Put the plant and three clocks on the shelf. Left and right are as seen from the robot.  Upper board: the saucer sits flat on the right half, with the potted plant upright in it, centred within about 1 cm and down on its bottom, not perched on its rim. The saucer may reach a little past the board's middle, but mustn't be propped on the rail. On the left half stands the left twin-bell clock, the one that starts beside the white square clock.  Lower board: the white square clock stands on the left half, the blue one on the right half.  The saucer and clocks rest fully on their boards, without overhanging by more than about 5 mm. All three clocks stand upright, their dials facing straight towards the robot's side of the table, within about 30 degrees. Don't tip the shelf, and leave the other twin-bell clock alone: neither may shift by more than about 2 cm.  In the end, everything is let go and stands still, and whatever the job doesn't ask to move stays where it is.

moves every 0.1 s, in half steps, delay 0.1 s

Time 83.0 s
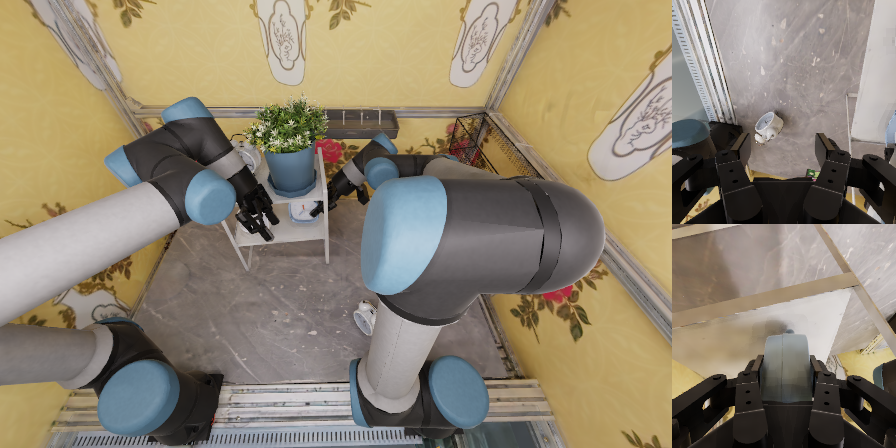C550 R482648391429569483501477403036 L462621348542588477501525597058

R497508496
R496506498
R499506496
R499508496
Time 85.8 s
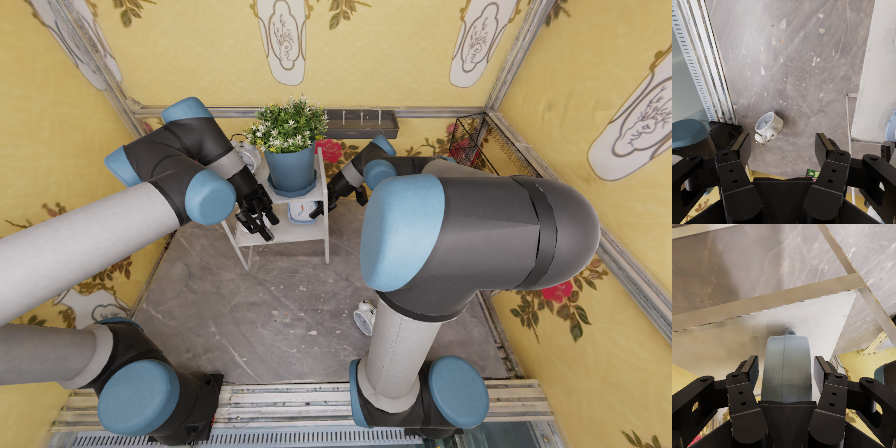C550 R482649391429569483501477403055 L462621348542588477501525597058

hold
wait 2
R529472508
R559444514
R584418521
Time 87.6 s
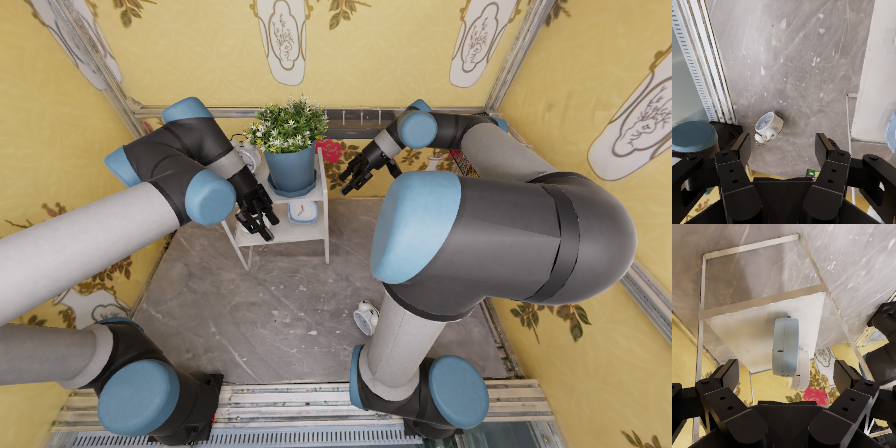C550 R504628396429569483501478403084 L462621348542588477501525597058

hold
hold
hold
hold
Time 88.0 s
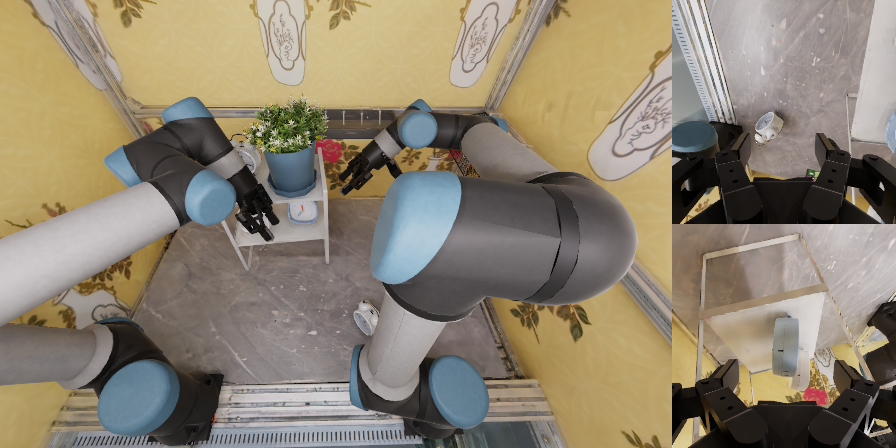C550 R504627396429568483501478403084 L462621348542588477501525597058

hold
hold
hold
hold
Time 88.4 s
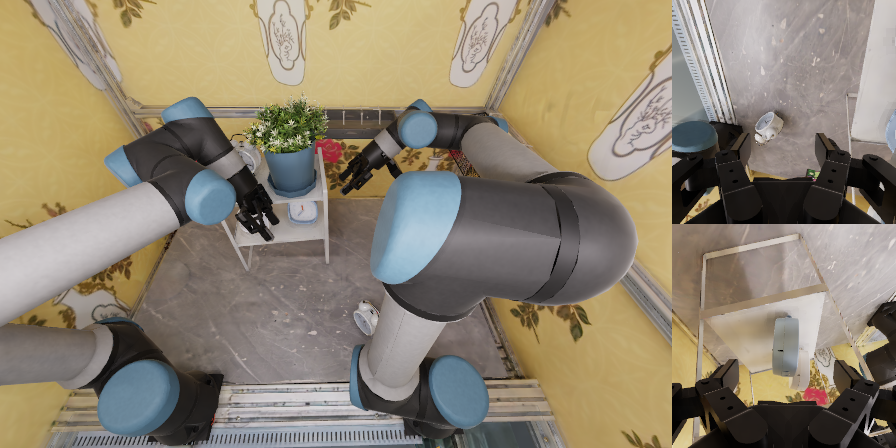C550 R504627396429568484501478403084 L462621348542588477501525597058

done
